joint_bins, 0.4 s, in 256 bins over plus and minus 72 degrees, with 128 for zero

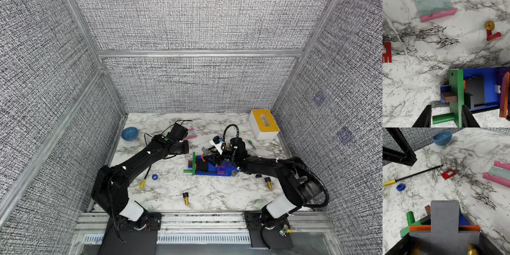R joints 27 92 37 26 -39 -3, 310 -33 125, 33 86 -38, 86 -44 -25, 68. L joints -34 87 69 -41 -3 -33, 319 99 165, 45 -25 -86, -7 -97 25, 31. Camera -138 52 897, 64 0 -77, 0 -100 -1

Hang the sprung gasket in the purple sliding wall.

128 127 129 123 129 128 168 118 126 114 162 134 121 75
